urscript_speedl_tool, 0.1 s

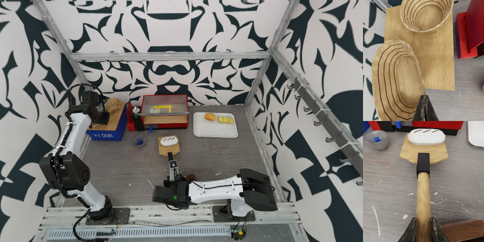R -40 772 276, -17 63 76, 98 3 19, 19. L -440 660 548, -23 82 52, 96 28 -2, 2. Camera 884, 0 78 63, 100 0 0

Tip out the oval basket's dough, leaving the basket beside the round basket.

speedl(in_tool([-0.009, -0.012, 0.001, -0.07, 0.00, 0.04]), a=5) # right
rq_move(255) # right
speedl(in_tool([0.017, -0.014, 0.036, 0.13, -0.01, 0.06]), a=5) # left
rq_move(255) # left
